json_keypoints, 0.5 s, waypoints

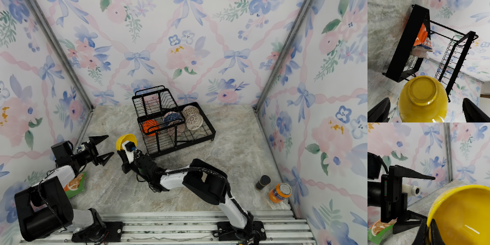R 287 232 184, 58 81 1, 80 -57 -19, 5. L 331 302 169, 69 -69 -21, 38 10 92, 92. Camera -125 -42 895, 64 -2 -77, -1 -100 2
{"right": {"points": [216.6, 134.5, 182.7, 276.6, 239.1, 186.4, 296.9, 224.6, 181.5]}, "left": {"points": [248.2, 385.6, 194.8, 352.4, 308.0, 221.1, 309.4, 296.8, 117.7]}}

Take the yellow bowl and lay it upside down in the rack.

{"right": {"points": [216.5, 134.5, 183.0, 278.8, 237.6, 185.9, 294.7, 226.1, 182.1]}, "left": {"points": [263.6, 368.6, 185.8, 368.0, 292.0, 214.8, 327.3, 280.3, 110.0]}}
